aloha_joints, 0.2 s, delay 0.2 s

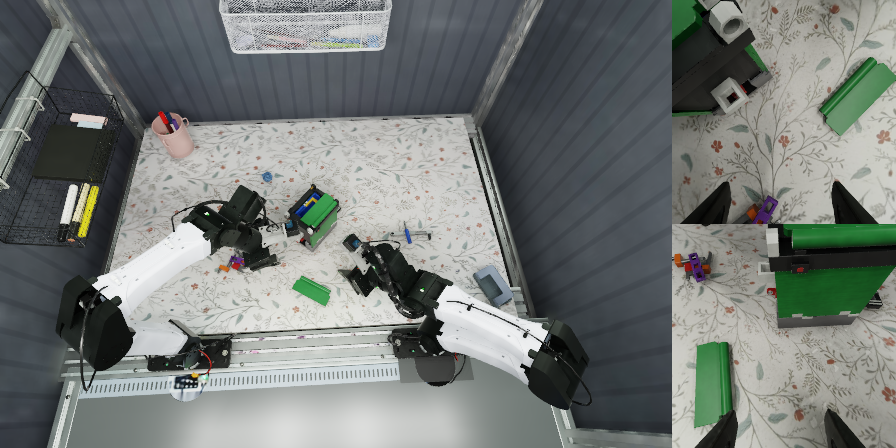R joints 49 45 21 -14 2 2, 182 -104 104, 54 57 -62, 72 -69 -1, 58. L joints -37 80 60 -49 13 39, 221 85 124, 13 -39 -91, -98 -21 -5, 66. Camera -146 -48 965, 46 -3 -89, -5 -100 0
[-0.643, 1.405, 1.044, -0.853, 0.231, 0.672, 0.70, 0.862, 0.788, 0.362, -0.247, 0.032, 0.034, 0.62]

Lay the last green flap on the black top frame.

[-0.730, 1.528, 1.029, -0.789, 0.362, 0.955, 0.71, 0.781, 0.520, 0.161, -0.007, 0.004, -0.006, 0.62]
